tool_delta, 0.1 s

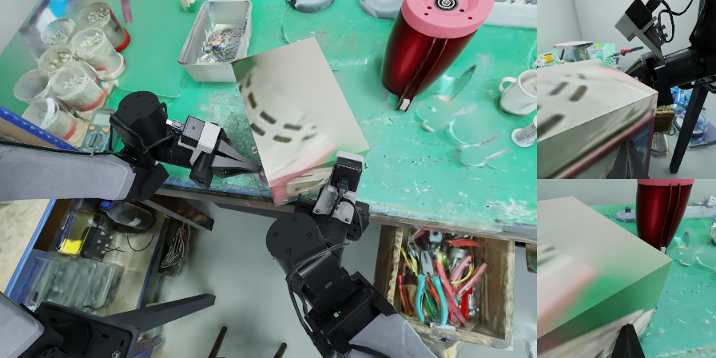R 73 409 149, 30 32 90, 95 0 -32, 0. L -66 395 167, 96 6 -27, -27 4 -96, 0. Camera 517, -10 93 35, 99 10 0

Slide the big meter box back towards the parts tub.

R523490508507504507500 L486494513505495493500
